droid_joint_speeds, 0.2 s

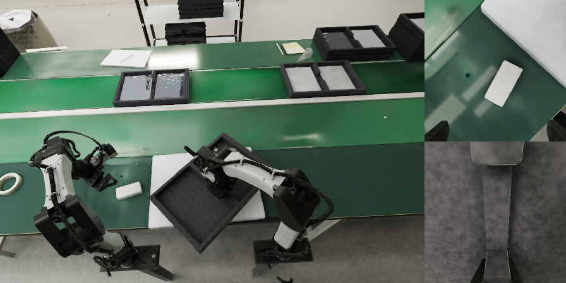R joints 46 96 73 -70 0 2, 195 -76 106, -4 -3 -100, 69 -72 0, 18. L joints 31 85 73 -73 25 75, 266 359 170, 28 -32 -91, -71 -70 3, 93. Camera -149 -43 958, 57 0 -82, -4 -100 -3

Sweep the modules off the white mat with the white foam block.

[0.09, 0.28, 0.19, 0.10, 0.00, 0.82, 1.00, -0.01, 0.01, 0.01, 0.00, 0.00, -0.01, 0.00]
